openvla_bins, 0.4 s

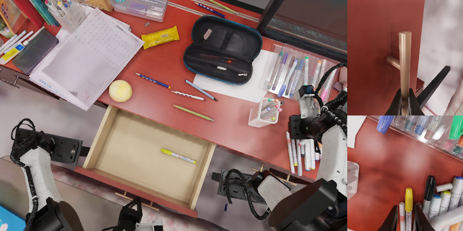R 370 30 825, -1 -1 100, 100 -4 1, 23. L -123 295 922, 24 -53 81, -25 77 58, 9. Camera 1027, 0 -17 -99

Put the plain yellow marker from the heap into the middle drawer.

132 126 136 128 128 128 64 128 128 128 128 128 128 0
